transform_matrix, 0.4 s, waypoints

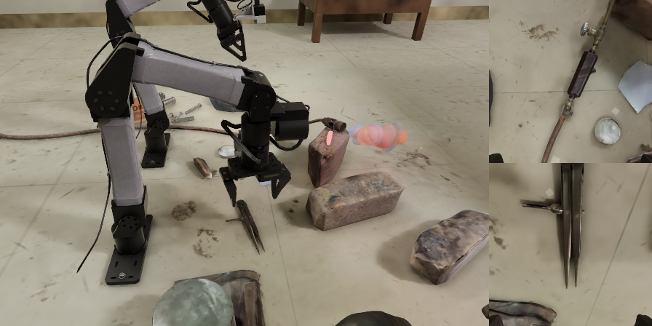R 280 -184 115, -1 -1 -100, 97 22 -1, 92. L 283 252 307, 48 1 -87, -2 -100 -2, 92. Camera 219 -777 606, 6 83 -56, 100 -7 0
right matrix: -0.225 0.974 -0.012 0.280 0.974 0.225 -0.011 -0.184 -0.008 -0.014 -1.000 0.115; gripper: 0.092
left matrix: 0.875 -0.016 0.485 0.283 -0.026 -1.000 0.013 0.252 0.484 -0.024 -0.875 0.307; gripper: 0.092

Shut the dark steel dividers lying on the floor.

done
